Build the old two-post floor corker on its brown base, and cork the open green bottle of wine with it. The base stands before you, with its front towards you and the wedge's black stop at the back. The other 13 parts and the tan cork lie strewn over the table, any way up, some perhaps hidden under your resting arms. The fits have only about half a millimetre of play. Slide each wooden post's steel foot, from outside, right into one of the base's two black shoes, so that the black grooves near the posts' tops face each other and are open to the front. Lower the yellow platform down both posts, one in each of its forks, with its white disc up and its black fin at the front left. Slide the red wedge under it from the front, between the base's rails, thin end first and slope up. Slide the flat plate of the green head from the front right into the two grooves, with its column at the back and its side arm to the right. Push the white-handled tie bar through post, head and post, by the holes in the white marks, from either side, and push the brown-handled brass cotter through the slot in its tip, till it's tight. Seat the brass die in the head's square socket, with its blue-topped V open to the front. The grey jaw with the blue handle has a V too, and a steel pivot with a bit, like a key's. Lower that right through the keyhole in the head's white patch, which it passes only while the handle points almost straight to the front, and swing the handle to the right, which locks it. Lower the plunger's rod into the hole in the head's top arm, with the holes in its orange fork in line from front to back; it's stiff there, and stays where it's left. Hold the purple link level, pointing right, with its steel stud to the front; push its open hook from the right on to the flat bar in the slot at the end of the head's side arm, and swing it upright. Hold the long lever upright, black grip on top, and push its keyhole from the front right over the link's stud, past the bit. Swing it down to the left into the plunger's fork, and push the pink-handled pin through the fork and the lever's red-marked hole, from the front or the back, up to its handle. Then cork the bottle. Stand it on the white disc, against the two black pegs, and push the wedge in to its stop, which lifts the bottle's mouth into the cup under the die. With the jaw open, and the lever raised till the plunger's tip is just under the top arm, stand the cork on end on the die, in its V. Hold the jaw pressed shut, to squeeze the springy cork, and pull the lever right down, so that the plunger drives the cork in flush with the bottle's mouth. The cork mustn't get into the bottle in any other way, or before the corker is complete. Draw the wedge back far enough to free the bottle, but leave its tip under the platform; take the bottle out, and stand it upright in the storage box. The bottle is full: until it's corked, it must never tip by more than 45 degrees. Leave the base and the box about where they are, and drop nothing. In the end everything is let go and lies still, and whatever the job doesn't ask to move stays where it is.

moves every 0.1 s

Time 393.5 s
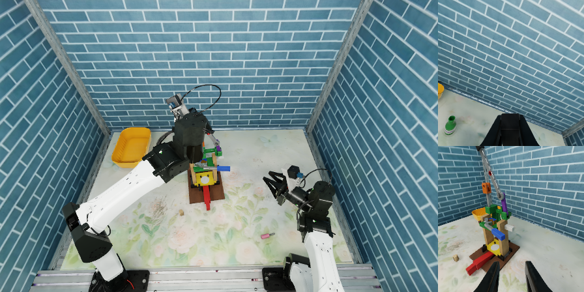C550 R540666352428507569569501572030 L477616383492510599590457512018

L485508495502501483490
L486510494502501482490
L487511494502501482490
L489511494502501482490
L491511494502501483490
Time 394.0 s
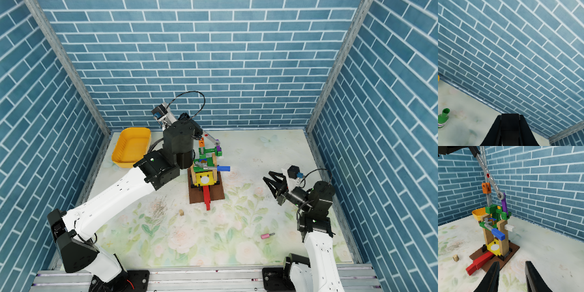C550 R540666352428507569569501572030 L471620382492509599580441512018

L494508495501502486490
L494506495501501490490
L493505494500501493490
L491505494500501495490
L491505494499501496490
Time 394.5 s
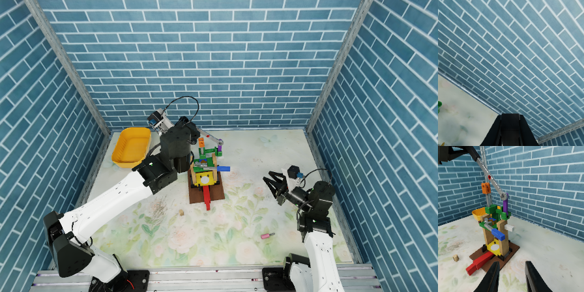C550 R540666352428507569569501572030 L470623381494508599573433510018

L490506494499501497490
L492505494
L493504494
L495502495
L495502495
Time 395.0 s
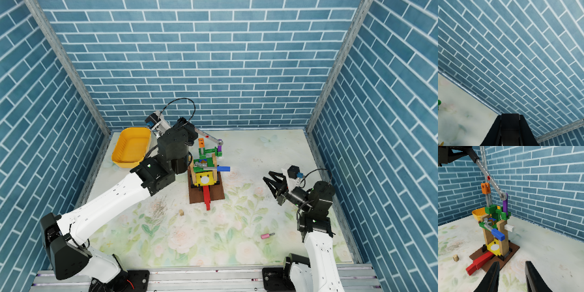C550 R540666352428507569569501572030 L468624381494508600571431509018

L495502495
L495502495
L496502496
L497502496
L498502498
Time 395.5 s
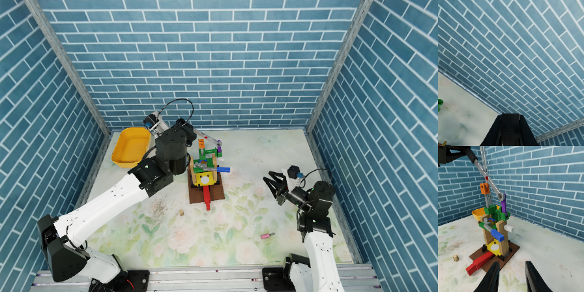C550 R540666352428507569569501572030 L467624380495508600571431510018

L499502499
L500501499
hold
hold
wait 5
L500502499501500497490
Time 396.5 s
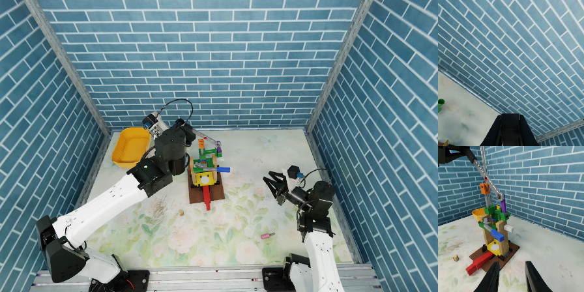C550 R540666352428507569569501572030 L467625380494509599571431510018

L499503499501501494490
L497505498502501492490
L496505499502501492490
L495505500502501491490
L495505501502501491490
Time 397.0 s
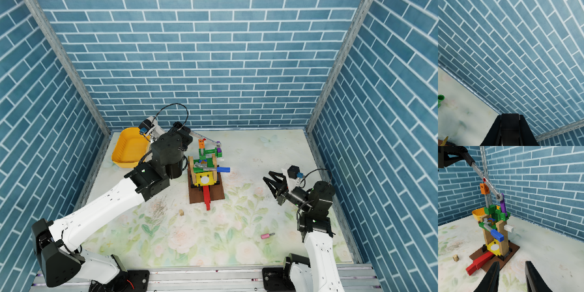C550 R540666352428507569569501572030 L464627379494508599566426510018

L495506501503501490490
L495506501503501489490
L495508501503501488490
L494509501503501487490
L494510501503502486490
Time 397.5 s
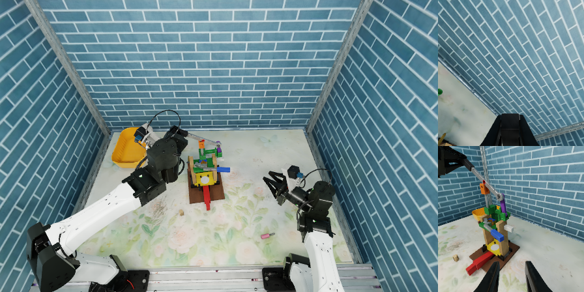C550 R540666352428507569569501572030 L461632378495507600556418509018

L494511500504502486490
L495511500504502487490
L495510500503501487490
L498505501503501491490
L499505502502502491490
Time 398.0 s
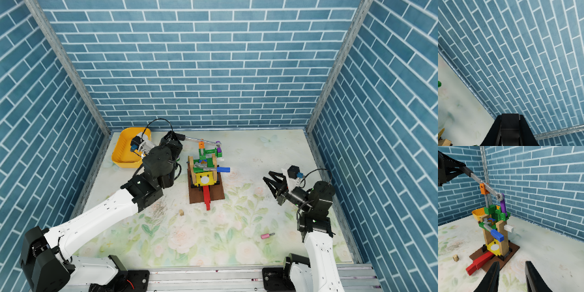C550 R540666352428507569569501572030 L458637378495506600545411507018

L499505501503502491490
L499504501503502492490
L499503501502501494490
L499503501502501495490
L499505501501501496490
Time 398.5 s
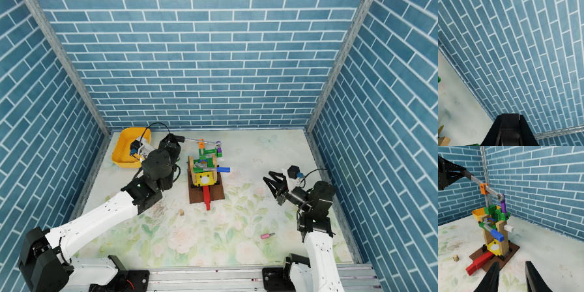C550 R540666352428507569569501572030 L457640378496505600539408506018

L498506501501501496490
L499504501501501497490
L500503501
hold
hold
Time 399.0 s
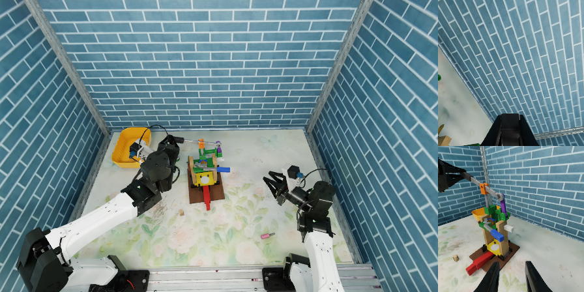C550 R540666352428507569569501572030 L456641377496505600536407506018

hold
hold
hold
hold
hold
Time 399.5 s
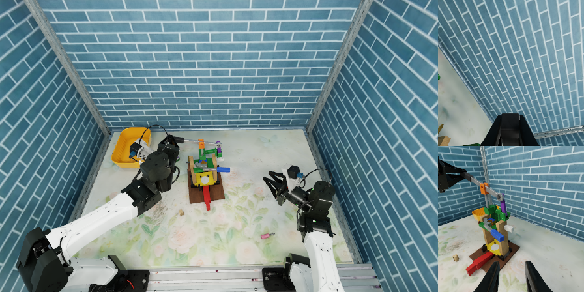C550 R540666352428507569569501572030 L456641378497504600536407505018

R497510502497501493500
R495519504495502486500
R492527499492500479500
R490534494491498476500
R491539488489497474507
